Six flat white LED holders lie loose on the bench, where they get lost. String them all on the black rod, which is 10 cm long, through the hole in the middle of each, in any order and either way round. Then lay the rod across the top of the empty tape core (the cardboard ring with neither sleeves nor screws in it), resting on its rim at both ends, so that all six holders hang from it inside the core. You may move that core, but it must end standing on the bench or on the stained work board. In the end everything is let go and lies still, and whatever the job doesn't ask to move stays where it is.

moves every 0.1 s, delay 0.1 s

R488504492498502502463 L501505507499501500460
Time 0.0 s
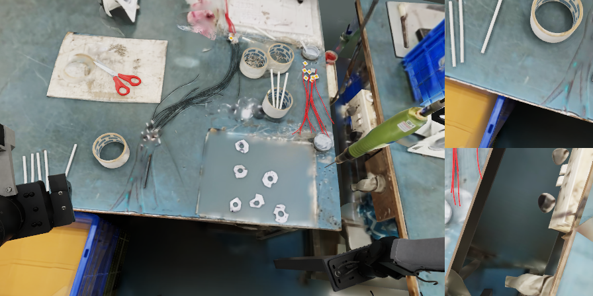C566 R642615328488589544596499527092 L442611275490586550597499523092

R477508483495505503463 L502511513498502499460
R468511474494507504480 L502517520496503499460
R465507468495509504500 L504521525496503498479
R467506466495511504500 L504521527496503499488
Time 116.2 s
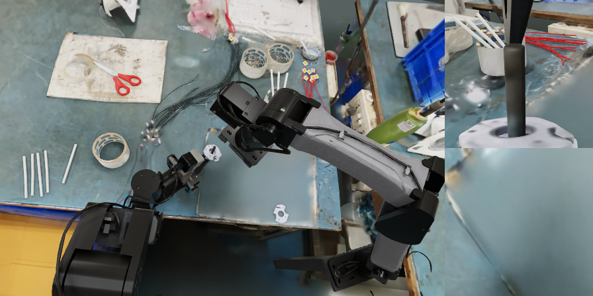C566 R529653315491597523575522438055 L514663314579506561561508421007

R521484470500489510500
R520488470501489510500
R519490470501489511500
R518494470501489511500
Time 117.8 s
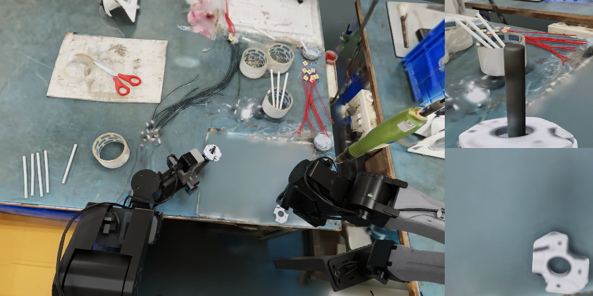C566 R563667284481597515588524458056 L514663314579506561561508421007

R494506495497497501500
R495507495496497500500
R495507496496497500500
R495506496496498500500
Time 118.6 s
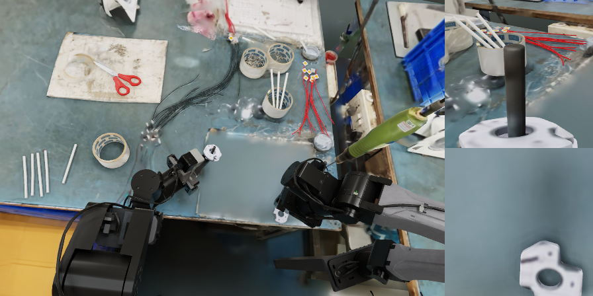C566 R563672284485598511589518459056 L514663314579506561561508421007

R495498497498498503500
R495498497498498503500
R495498496498498503500
R495498496498498503500
R495498496498498503500
R495498496498498503500
R495498496498498503500
R495498497498498502500
R497499498
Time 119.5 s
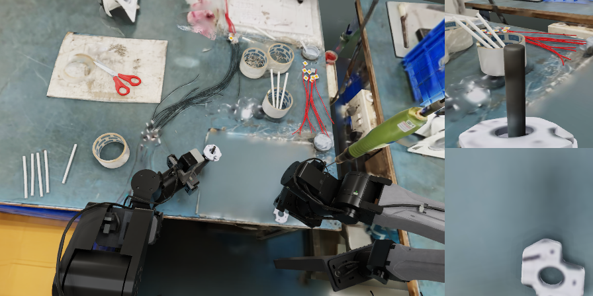C566 R563672283485598511589518459056 L514663314579506561561508421007

R498498499
R498498500
R498499500
R498498500
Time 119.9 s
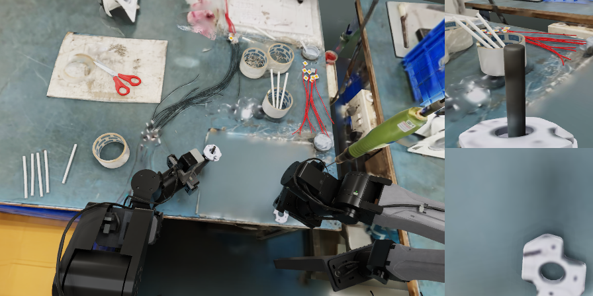C566 R562672283484598509590518460056 L514663314579506561561508421007

R498498501
R498498500
R498498501
R498498501
R498498501
R498498501
R498498501
R498498501
R498498501
R498501501499500500500
R498504501499499499500
R498507501498499498500
R498507502498499497500
R498507502498498497500
R498506503498498497500
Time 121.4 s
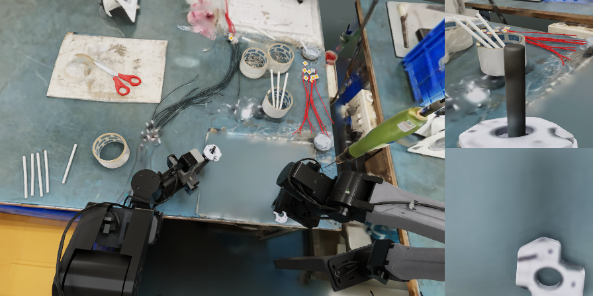C566 R562675282487599506591514461056 L514663314579506561561508421007

R498504503499499498500
R498504503499500498500
R499503503
R499504503499501498500
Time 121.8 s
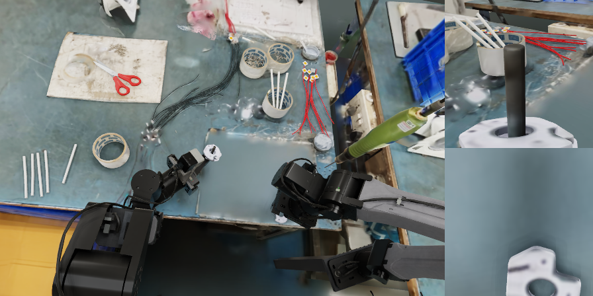C566 R563678282491599504592510462056 L514663314579506561561508421007

R500504502499501498500
R500504502
R500504502499501497500
R501505502499501497500
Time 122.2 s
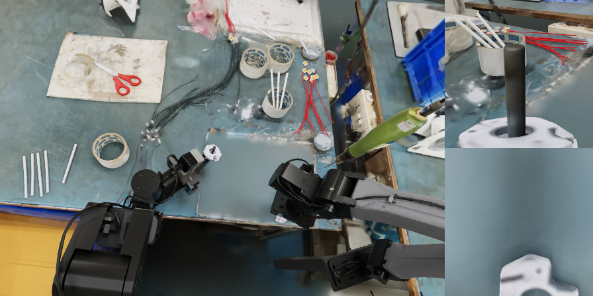C566 R563680282493600502592507462056 L514663314579506561561508421007

R501505502498501497500
R501504501499501497500
R502505501499501497500
R501504502499501497500
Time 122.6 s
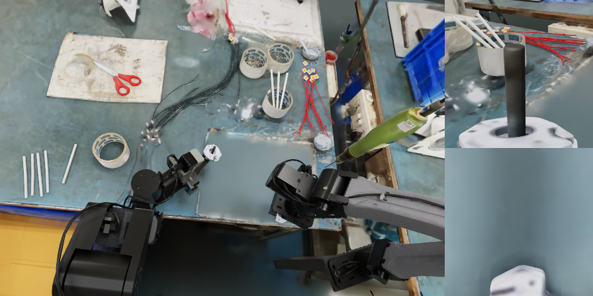C566 R564682281496600500593503462056 L514663314579506561561508421007

R501505501498501497500
R502505501498501497500
R502504501499501497500
R502503501499501497500
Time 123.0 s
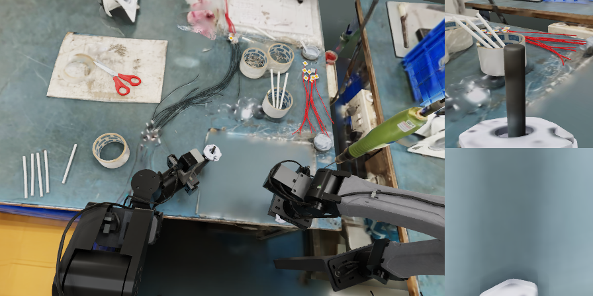C566 R564685281500600498593500462056 L514663314579506561561508421007

R502504501499501497500
R502505501498501497500
R502505501498501497500
R504507500498501496500
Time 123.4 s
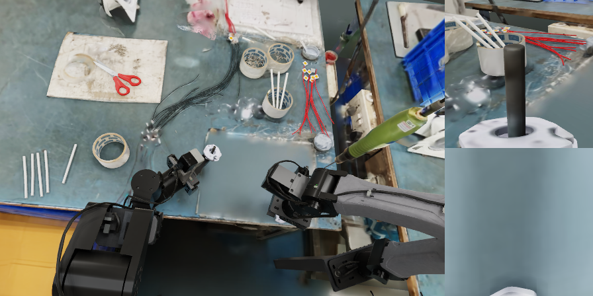C566 R564686281501600498593498462056 L514663314579506561561508421007

R506509499498501495500
R500500500500500500500
hold
hold
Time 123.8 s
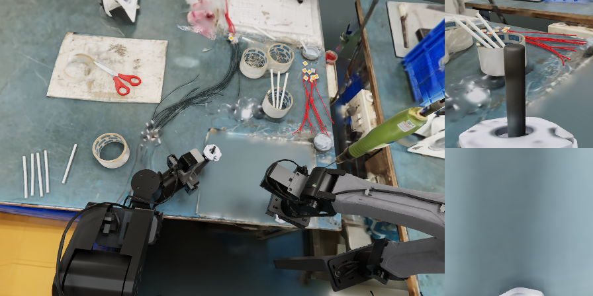C566 R564686281501600497593498462056 L514663314579506561561508421007

hold
R502500499500500499495
R503501499500500499495
R503501499500500499492
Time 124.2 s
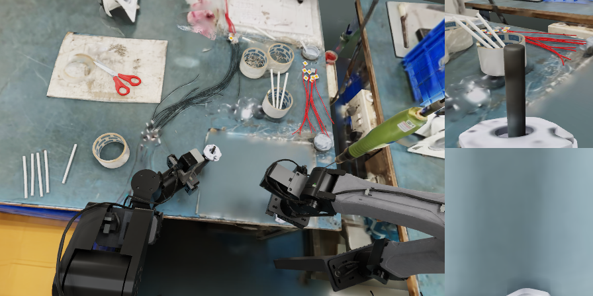C566 R563686281500600498593499462053 L514663314579506561561508421007

R503501499499500499492
R503501499499500499492
R503500499499500499492
R503500499500501499492
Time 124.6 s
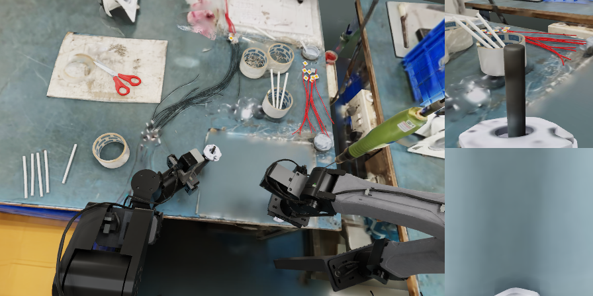C566 R563686281500600498593499463043 L514663314579506561561508421007

R503501499500501499492
R503501499500501499495
R503501499499501499495
R503501498499501498506
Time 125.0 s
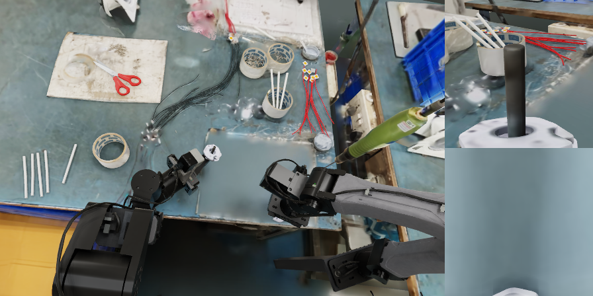C566 R563686281500600498593499463041 L514663314579506561561508421007

R504501498
R504501499
R503500499
R504500499
R503500498
R504501499
R504500499
R504500498
R504501498
R504501499
R504501499
R504501498
R504500498
R504501499
R504501499
R504500498
R504500498
R504500498
R504501499
R504500499
R503500498
R503500498
R503500498
R503500498
R500491500502501502500
R496481503504501506500
R485464509507502511500
R475449516509504514500
R463444524509506513500
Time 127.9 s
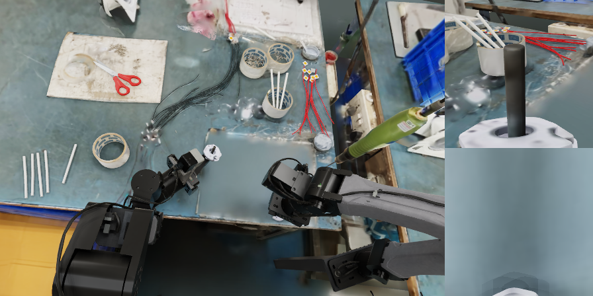C566 R561681283495600501593505463041 L514663314579506561561508421007

R458447528507509509500
R458453529505511505500
R461461528504512502500
R465465528504513500500
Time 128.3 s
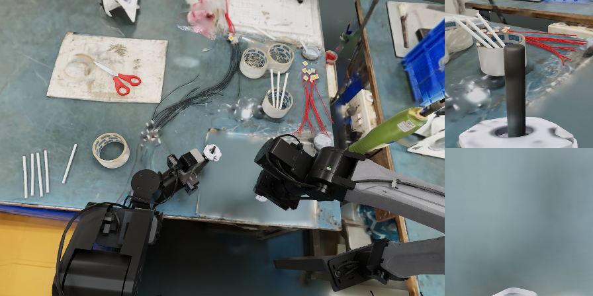C566 R544664292481598510588522458041 L514663314579506561561508421007

R466463529504514500500
R465462530505515501500
R465462530505516502500
R468464528505517502500
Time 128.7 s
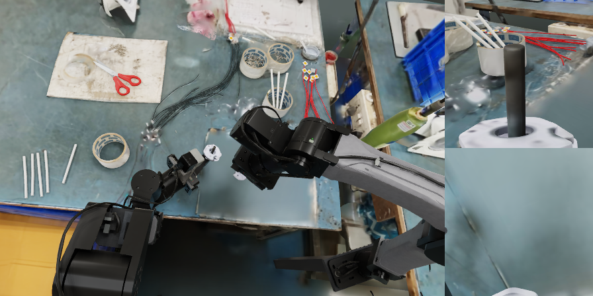C566 R529651302477596516582528450041 L514663314579506561561508421007

R469466528505517502500
R480480522503515500500
R491494515502512498500
R501504508500509495500
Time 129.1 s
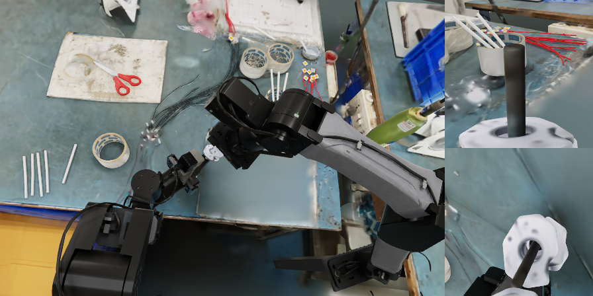C566 R516641310473594523573535441041 L514663314579506561561508421007

R502504506501507496500
R501504506502505497500
R501505505502504497500
R500507505501503497500
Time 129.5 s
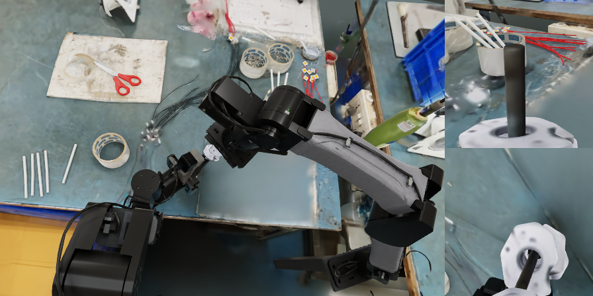C566 R516642311477595523571532437041 L514663314579506561561508421007

R500509506501503497500
R500507505502503497500
R501503505502503498500
R501501505502503499500
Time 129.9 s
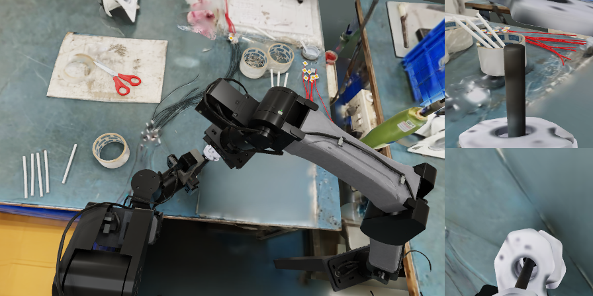C566 R515645311479595522571530436041 L514663314579506561561508421007

R501500505502502499500
R501500505503502499500
R500500505503502499500
R500500505503502499500
R501500505503502499500
R501500505503502499500
R501500505502502499500
R500500505502502499500
R500500505503502499500
R500500505503502499500
R501500505503502499500
R501500505502502499500
R501500505502502499500
R501500505503502499500
R500500505502502499500
R500500505503502499500
R500500505503502499500
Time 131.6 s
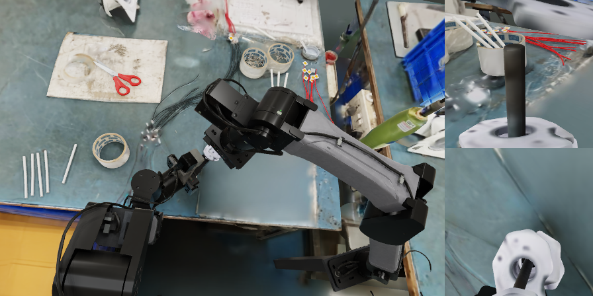C566 R516645311480595522571530436041 L514663314579506561561508421007

R501500505502502499500
R501500505502502499500
R501500505503502499500
R501500505503502499500
R500500505503502499500
R500502504502502499500 L500500500501500501494
R499503503501502499500 L500500500502500502494
R498505503 L500500500503500503494
R498507502500501499500 L500500500504501503494
R498505502 L499500500504501503494
R498504502 L500500500503500502494
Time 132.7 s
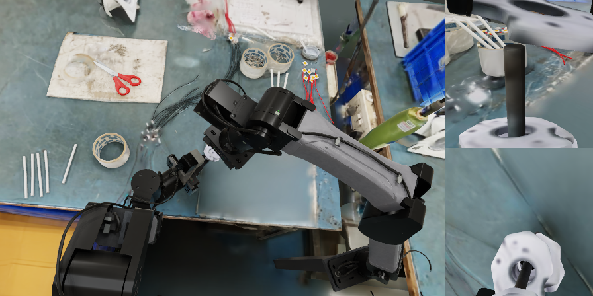C566 R515645311480596521571529436041 L514663314579506561560510421007

R498504502
R498503502
R498503502
R498503502
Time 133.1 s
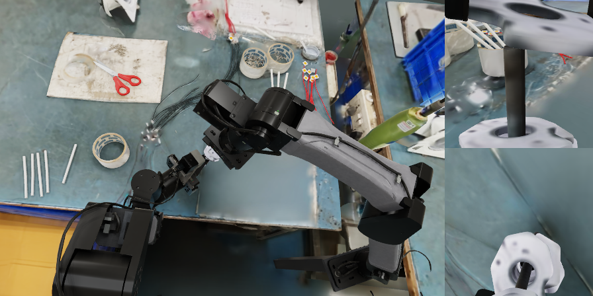C566 R515646311481596521571529436041 L514663314579506561560511421007

R498503502
R498503502
R498502502
R498502502
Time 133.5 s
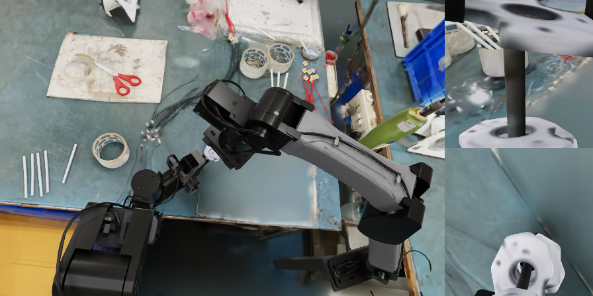C566 R515646311481596521571529436041 L514663314579506561560512421007

R498502502
R498502502
R498502502
R498501502
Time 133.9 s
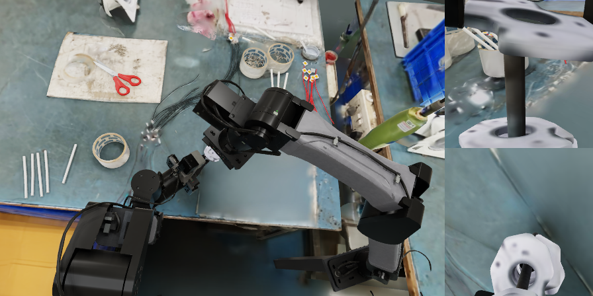C566 R515646311481596521572528436041 L514663314579506561560513421007

R499500502
R499498501
R500498501
R500498501
R500498501
R500498501
R500498501
R500498501
R500498502
R500498502
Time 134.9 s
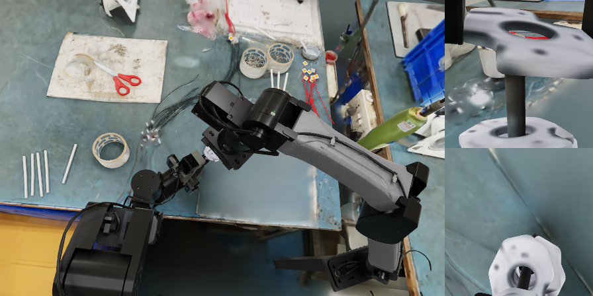C566 R515647311481596521571528436041 L514663314579506561560513421007

R500498502
R501498500500500500500 L500500500503501503494
R502498498499500500500 L500500500507501506494
R502498498 L500501500507501506494
R502498498 L500501500505501504494
R502498498 L500500500502501502494
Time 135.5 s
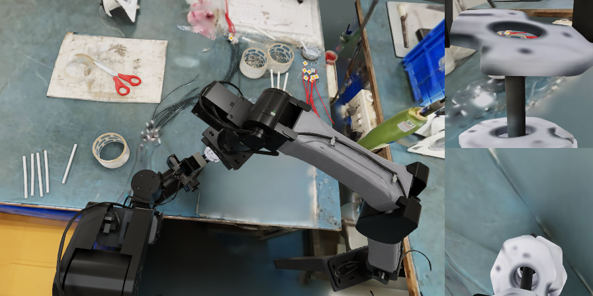C566 R515647311481596521571528435041 L514663314579506561559519422007

R502498498 L501500499
R502498498
R502498498
R501498498
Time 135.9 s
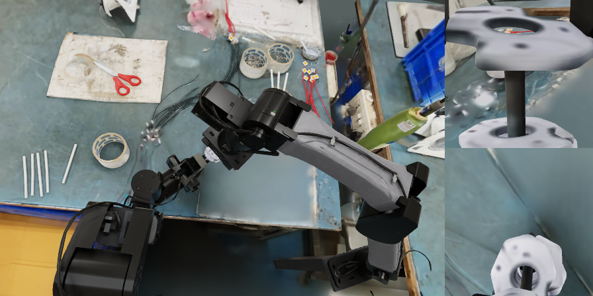C566 R515647311482596521571528435041 L514664314579506561559520422007

R501498498
R500498499
R500498499
R500497499
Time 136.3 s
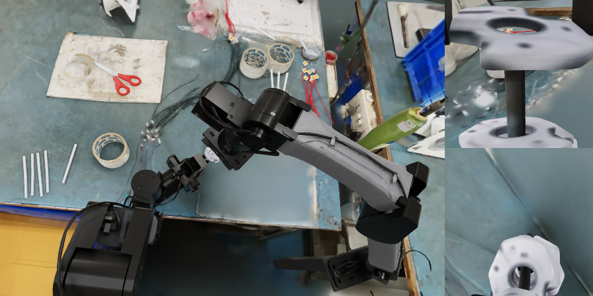C566 R516647311482596520571527435041 L514664314579506561559520422007

R500498499
R500498499
R500497499
R500497499
R500497499
R500497499
R500497499
R500497499
R500497499
R499498499
R499497499
R500497499
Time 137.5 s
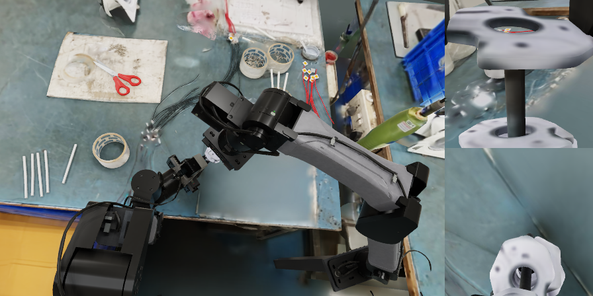C566 R516647311482596520571527435041 L514664314579506560558520421007

R499497499
R499497499
R499497499
R498497498499500502500
R498497498
R498497498
R499497499
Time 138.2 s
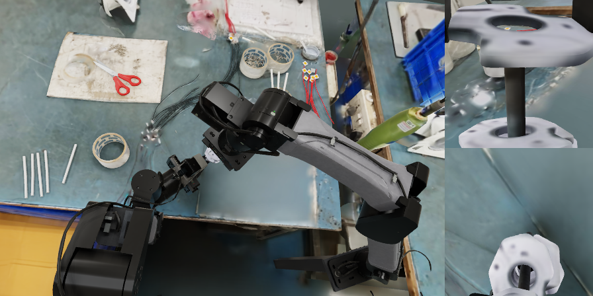C566 R516647311482596520571527435041 L514664314579506560558520421007

R499497499
R499497499
R499497500
R499497500
R499497500
R499497500
R499497500
R499497500
R499497500
R499497500
R499497500
R499497500
R500497500
R500497500
R500497500
R500497500
R500498500
R500498500
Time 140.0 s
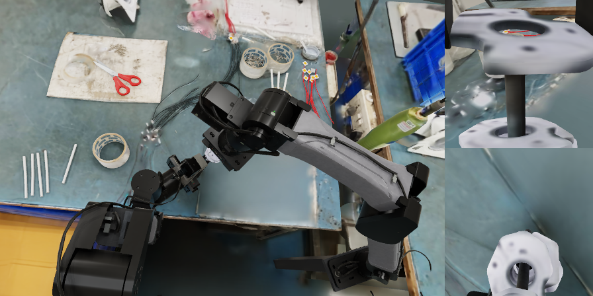C566 R515647310482596519571526435041 L514664314579506560558520421007

R500498500
R500498500
R500497500
R500498500
R500498500 L500500501502500501494
R499498500 L500500501503500502494
R499498500 L500500500503500502494
L500501500502500502494
R499500500500500500500
R499502500
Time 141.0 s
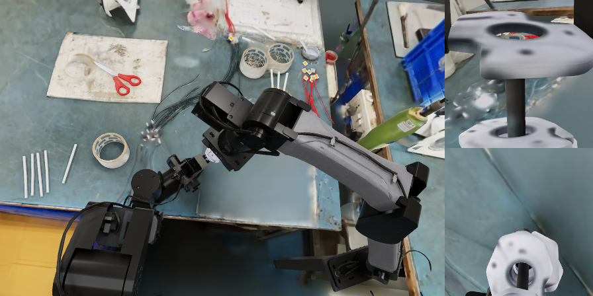C566 R515647310481596519571526435041 L514663314579506560558522422007

R499504500499499499500
R499506500
R498509501
R498511501499500498500
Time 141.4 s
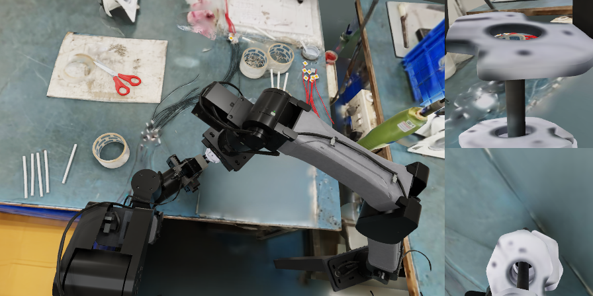C566 R515647310481596519571526435041 L514663314579506560558523422007

R499511501
R499511501
R499511501
R499511501
R499511501
R499511501
R499511501
R499510501
R499510501
R499510501
R499509501
R499510501
R499510501
R499509501
R499509501
R499509501
R499509502
R498509502
R498509502
R498509502
R498509502
R498509502
R498509502
R498509502
R498509502
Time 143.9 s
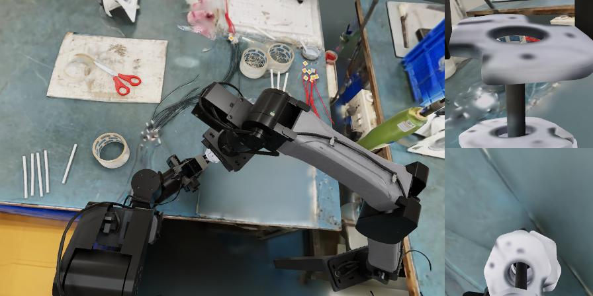C566 R515648310482597518571526435041 L514664314579506560558524422007

R499507501
R499503501
hold
hold
